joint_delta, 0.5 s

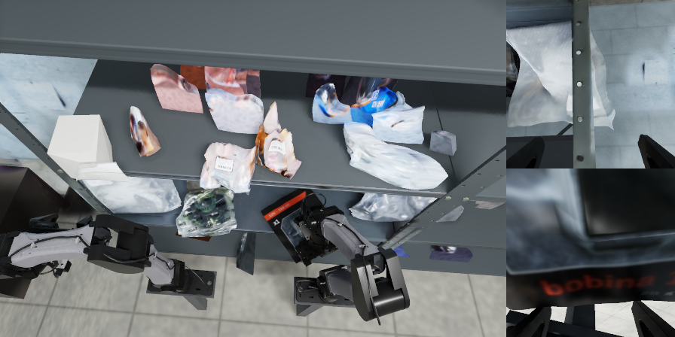R joints 19 70 30 -59 2 -11, 109 -192 392, -14 -8 -99, 50 -86 -1, 80. L joints 96 95 83 -86 57 -78, 107 515 598, 83 1 -56, 1 100 4, 92. Camera -179 15 1444, 50 1 -87, 6 -100 2

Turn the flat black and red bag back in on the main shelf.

R497490502494502494501
